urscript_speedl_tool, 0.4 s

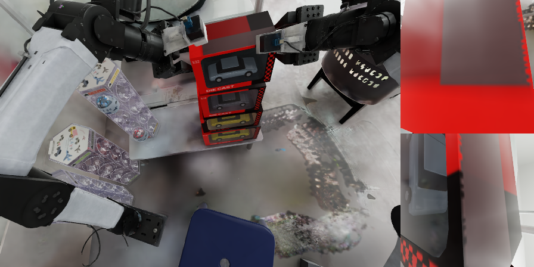R 134 325 376, -54 58 61, -4 -75 67, 50. L -74 334 357, 59 72 38, 9 41 -91, 50. Camera 916, -12 90 41, 99 13 0

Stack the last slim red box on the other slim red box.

speedl(in_tool([-0.072, -0.020, 0.009, 0.01, -0.13, 0.04]), a=5) # right
rq_move(119) # right
speedl(in_tool([-0.075, 0.018, 0.018, -0.02, -0.12, -0.07]), a=5) # left
rq_move(121) # left
